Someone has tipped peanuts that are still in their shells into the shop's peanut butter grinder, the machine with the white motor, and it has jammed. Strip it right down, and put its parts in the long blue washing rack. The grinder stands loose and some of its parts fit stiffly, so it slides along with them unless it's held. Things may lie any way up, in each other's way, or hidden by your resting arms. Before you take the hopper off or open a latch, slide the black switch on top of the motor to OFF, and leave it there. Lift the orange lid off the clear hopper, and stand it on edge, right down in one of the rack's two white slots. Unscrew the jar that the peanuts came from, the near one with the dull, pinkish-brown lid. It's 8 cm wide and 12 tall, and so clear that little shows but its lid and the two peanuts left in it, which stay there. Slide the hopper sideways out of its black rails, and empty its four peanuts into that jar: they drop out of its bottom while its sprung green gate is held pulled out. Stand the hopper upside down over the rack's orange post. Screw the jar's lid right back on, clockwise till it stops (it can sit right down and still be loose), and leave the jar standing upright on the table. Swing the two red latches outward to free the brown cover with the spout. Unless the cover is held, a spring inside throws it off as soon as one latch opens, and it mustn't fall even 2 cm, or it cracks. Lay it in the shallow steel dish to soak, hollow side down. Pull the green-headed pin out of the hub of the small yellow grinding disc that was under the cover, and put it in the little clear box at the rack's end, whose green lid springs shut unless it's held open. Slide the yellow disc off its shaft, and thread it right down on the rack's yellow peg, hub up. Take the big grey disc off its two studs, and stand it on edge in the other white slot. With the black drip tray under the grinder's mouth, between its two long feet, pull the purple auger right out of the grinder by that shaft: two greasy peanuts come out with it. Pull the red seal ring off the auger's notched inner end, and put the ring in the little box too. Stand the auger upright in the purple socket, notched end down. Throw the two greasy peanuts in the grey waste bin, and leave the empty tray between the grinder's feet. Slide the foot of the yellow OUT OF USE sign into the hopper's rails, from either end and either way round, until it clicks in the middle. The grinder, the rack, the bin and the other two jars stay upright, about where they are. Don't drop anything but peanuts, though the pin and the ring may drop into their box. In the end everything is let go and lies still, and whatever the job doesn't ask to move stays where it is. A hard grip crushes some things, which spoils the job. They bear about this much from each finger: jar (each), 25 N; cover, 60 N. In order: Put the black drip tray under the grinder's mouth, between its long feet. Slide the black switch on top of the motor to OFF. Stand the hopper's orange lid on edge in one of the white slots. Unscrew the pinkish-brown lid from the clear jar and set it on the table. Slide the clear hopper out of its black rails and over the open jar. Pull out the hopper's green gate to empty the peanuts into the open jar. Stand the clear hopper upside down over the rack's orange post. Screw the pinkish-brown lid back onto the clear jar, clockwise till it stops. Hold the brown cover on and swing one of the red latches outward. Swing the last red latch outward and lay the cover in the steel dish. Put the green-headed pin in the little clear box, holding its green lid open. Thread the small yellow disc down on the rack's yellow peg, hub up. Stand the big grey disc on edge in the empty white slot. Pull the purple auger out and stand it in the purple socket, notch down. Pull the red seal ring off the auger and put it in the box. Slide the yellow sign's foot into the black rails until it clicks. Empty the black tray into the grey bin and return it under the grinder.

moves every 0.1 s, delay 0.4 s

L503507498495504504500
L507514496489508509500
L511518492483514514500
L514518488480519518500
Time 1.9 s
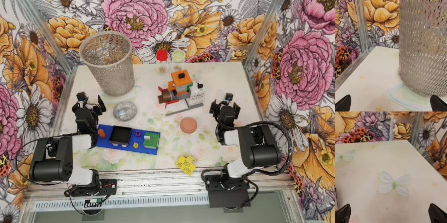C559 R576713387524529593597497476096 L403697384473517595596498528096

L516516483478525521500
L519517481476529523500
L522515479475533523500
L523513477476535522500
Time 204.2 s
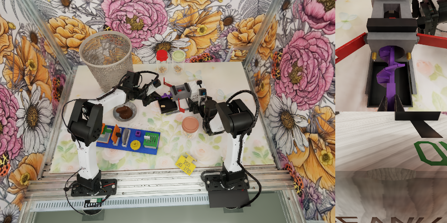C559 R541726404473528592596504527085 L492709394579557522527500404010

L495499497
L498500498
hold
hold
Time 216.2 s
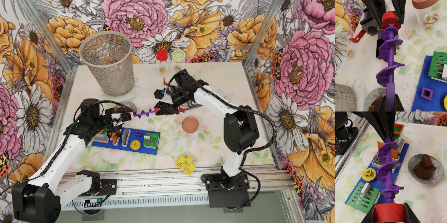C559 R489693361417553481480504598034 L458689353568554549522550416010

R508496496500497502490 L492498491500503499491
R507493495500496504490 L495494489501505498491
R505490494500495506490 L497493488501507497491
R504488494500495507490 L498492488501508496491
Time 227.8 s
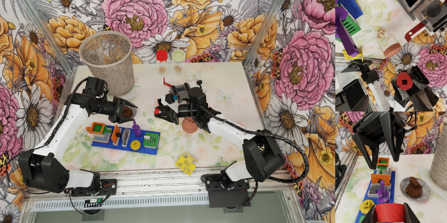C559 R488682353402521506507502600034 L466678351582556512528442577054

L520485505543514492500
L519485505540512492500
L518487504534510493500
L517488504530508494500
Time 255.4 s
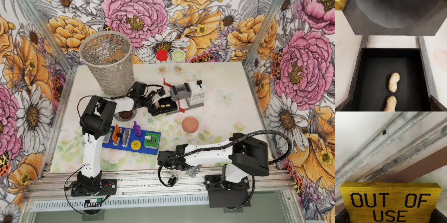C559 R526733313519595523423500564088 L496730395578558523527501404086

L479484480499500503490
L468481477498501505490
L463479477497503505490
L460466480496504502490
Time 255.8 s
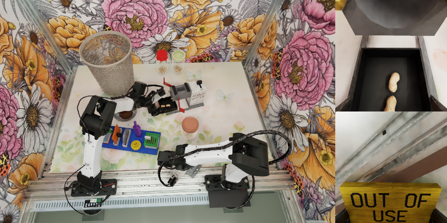C559 R526733313519595523423500564088 L496730395578558523527500404086

L461453482497504497490
L465433488498501495490
L469419494498498495490
L476409500498495497490
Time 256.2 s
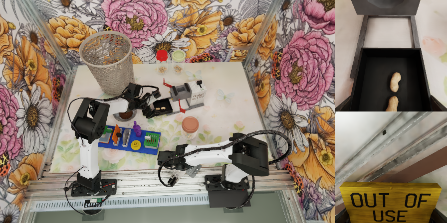C559 R526733313519595523423500564088 L487727389575563522529499404086

L481403506499492498490
L482403508499488499490
L480407508497484500490
L477411513496480501490
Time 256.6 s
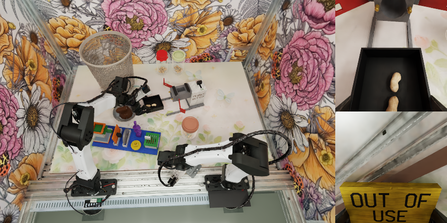C559 R526733313519595523423500564088 L476711388575562522532496405086

L474412517496477501490
L472413526501477498490
L471418534504479495490
L468446546509492488490
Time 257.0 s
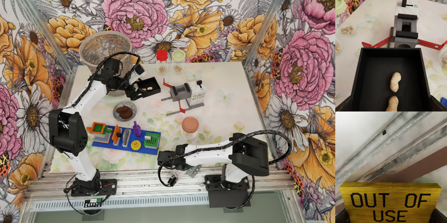C559 R526733313519595523423500564088 L472683393573560532541498409086

L465467553514505483490
L464488547518514486490
L469491540525519490490
L475479526537514505490
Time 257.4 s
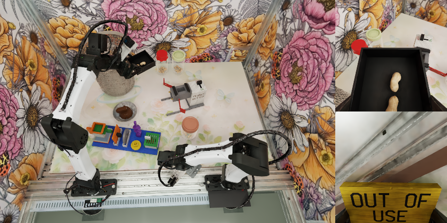C559 R526733313519595523423500564088 L466651403568553551558504418086

L476466518547508518490
L478456512553503525490
L475455510554500528490
L471450509556497530490
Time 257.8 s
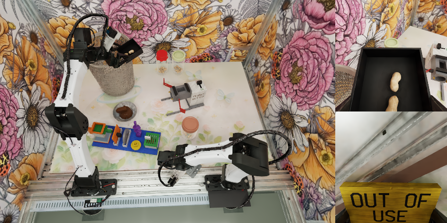C559 R526733313519595523423500564088 L451655420575540553556504417086

L466444510559496531490
L463443510560495532490
L463444509560494532490
L465445508560494533490
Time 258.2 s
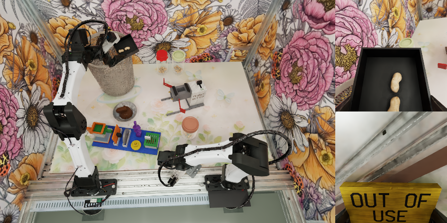C559 R526733313519595523423500564088 L447653425571534561545545423086

L466445506560494533490
L467444504559494533490
L467444502559493532490
L469446500555493530490
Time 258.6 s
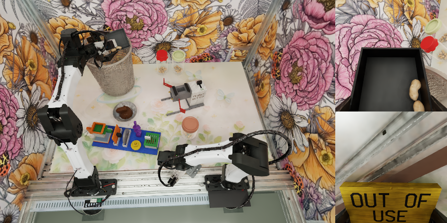C559 R526733313519595523423500564088 L436647429561519577523588460086

L471451500551494528490
L475460501544495524490
L477473503537496521490
L481483505528496517490
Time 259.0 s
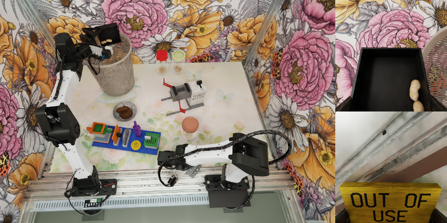C559 R526733313519595523423500564088 L429643432556502583499600499086

L483483503524496514490
L487479501519497510490
L489475499516497507490
L491476497512497504490
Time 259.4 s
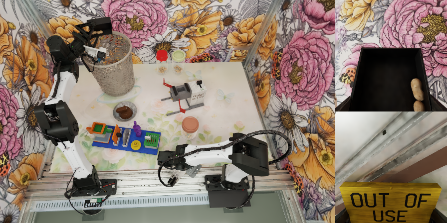C559 R526733313519595523423500564088 L421638434556484581475590536086

L492479497509497503490
L493482498507497502490
L493484498506497502490
L492484498506497501490
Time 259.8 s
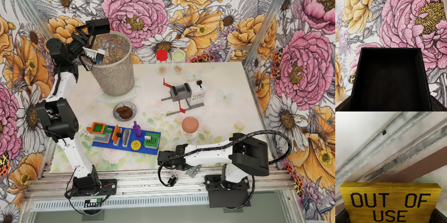C559 R526733313519595523423500564088 L419637435557479580469584544086

L492484498506498501490
L493485499505498501490
L495489499503498501490
L498497500
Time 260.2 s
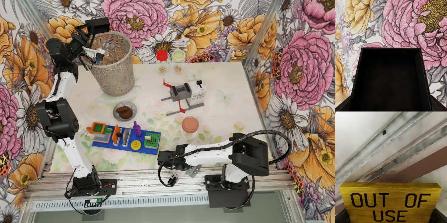C559 R526733313519595523423500564088 L419636435557478579467583546086

L499503501
L499503502
L499503502
L499503501
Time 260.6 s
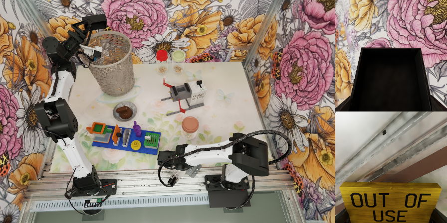C559 R526733313519595523423500564088 L418632434556475579465580550086

L499503501
L500503501
L500503501
L500503501
L500502501
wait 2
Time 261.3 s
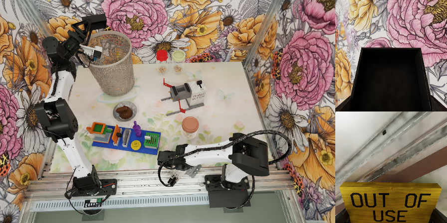C559 R526733313519595523423500564088 L417632434556475579465579550086

hold
hold
hold
L504505500493501495490
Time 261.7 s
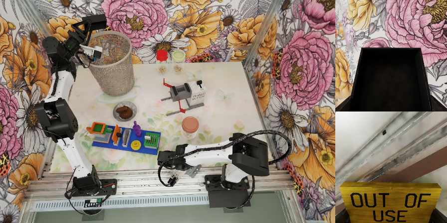C559 R526733313519595523423500564088 L417632435555476580465580549086

L507510500486501490490
L512516498475502484490
L518516493468503479490
L527509484462504474490
L532502476458504470490
R504492499499500498490 L534500473456505468490
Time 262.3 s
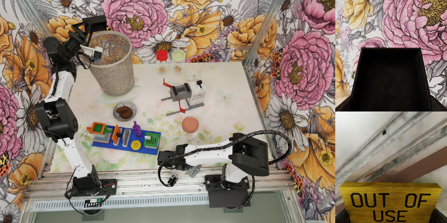C559 R526733313519595523423500564088 L417638436553481583470587539086

R508483498499500497490 L534504473454505467490
R503473497498502501490 L533507474453505467490
R494463498498504507490 L534505474452505467490
R476462500498509522490 L535500472453505467490
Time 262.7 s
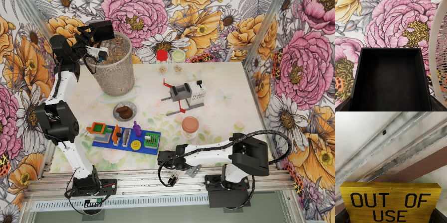C559 R526733313519595523423500564088 L425643433553500585495600503086

R465465501497514533490 L536497471454505467490
R463471503496517539490 L537502472454506467490
R459474505495519542490 L537510475452507467490
R461477507494519543490 L536515478452508467490
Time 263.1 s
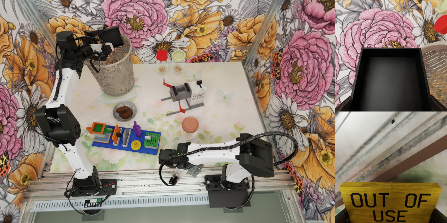C559 R527727313517596521425499566088 L433647430557518580522591464086

R459475508493519544490 L536515479453508468490
R457469512494519546490 L535511480458508470490
R456463514495519547490 L535503482464508472490
R457456519497518548490 L539497479488511487490
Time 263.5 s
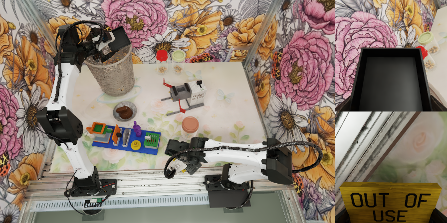C559 R520719314484597517444477579088 L442645424567530568546555430086

R459450522499518549490 L542493476510514500490
R463444528500518550490 L542500470526516516490
R466439531502519551490 L538498464538516526490
R472434536504520551490 L529505459539515532490
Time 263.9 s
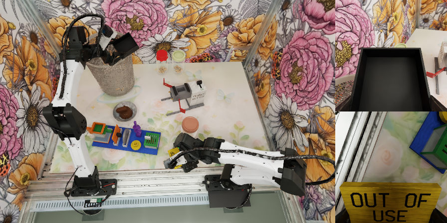C559 R514716316456588517469467589088 L449650422575534556553519417086

R477429539506520552490 L523518456535514534490
R487426545508522551490 L518536459519510527490
R495423549509524551490 L515551464504506520490
R505423553511527549490 L513559470491501511490
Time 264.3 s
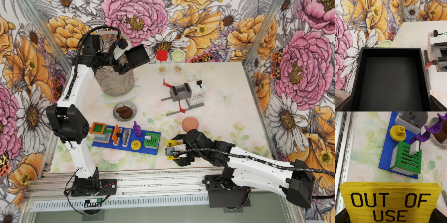C559 R507709324428563530507464593088 L463661412576543549535538414086

R514423556512529548490 L513562473484497504490
R525428560513532545490 L516558475480494498490
R533434562513535542490 L520556477478492494490
R539442562513536539490 L530553483478491489490
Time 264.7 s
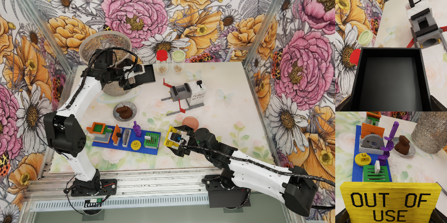C559 R506701335421538547538470588088 L469676400568558545516548414086

R543447561513536536490 L538557487478490486490
R542458558513534530490 L548551494482492482490
R539466555512531525490 L555539499487495479490
R527472548511523518490 L556520506495499477490
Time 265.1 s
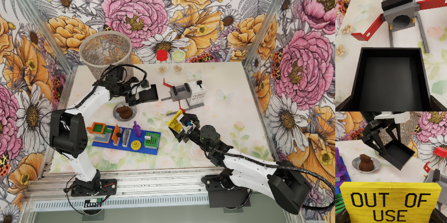C559 R511695353433516573571484569088 L472699390563570534520528406086

R519480544509518513490 L554507509500503477490
R508482536508511509490 L540502511502504482490
R500483531507506507490 L529503512501504487490
R498483524506503505490 L520499512501504490490
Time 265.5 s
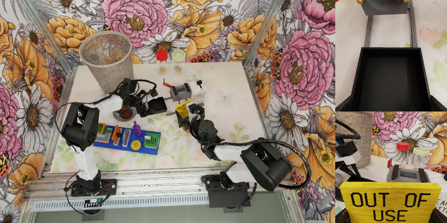C559 R522696373462506592592497539088 L485722388568569526531505405086

R498485520506502505490 L515496513502503493490
R498484513506502504490 L512494507501503494490
R498483509506501504490 L510490503501503494490
R498479506507501505490 L510488502501503494490
